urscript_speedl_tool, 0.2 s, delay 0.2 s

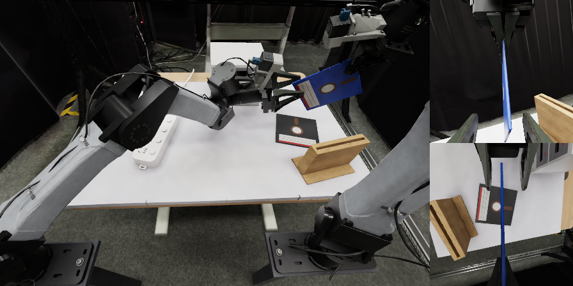R 306 228 402, -19 96 20, 4 -20 98, 3. L 216 292 425, 96 -27 -11, -5 21 -98, 51. Camera 465, 2 78 63, 100 -2 0

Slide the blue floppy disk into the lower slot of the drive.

speedl(in_tool([-0.001, 0.003, 0.000, 0.00, 0.00, 0.00]), a=5) # right
rq_move(255) # right
speedl(in_tool([-0.017, 0.012, 0.016, 0.02, 0.08, -0.03]), a=5) # left
rq_move(255) # left
